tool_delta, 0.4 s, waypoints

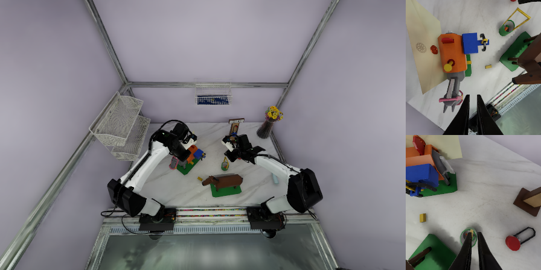R 164 752 461, -45 77 45, 72 2 69, 8. L -91 657 382, 22 95 21, 74 -2 -68, 13. Camera 892, 1 77 63, 100 -1 0

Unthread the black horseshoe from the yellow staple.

R513498490501508497499 L544523546503486495499
